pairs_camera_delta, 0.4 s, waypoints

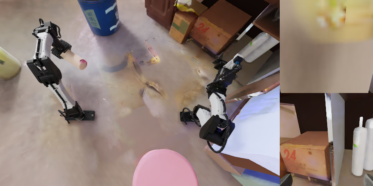R 529 -210 798, 48 -85 20, 88 47 -8, 93. L -531 -282 973, -10 19 98, 56 -80 21, 73. Camera 974, 0 -34 -94

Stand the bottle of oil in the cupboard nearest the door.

R: position x=-115 y=-12 z=-11 rotation rx=+2.6 ry=-10.1 rz=-33.8 grip=+1 | L: position x=+151 y=-43 z=-94 rotation rx=+16.8 ry=+14.9 rz=+19.6 grip=-41
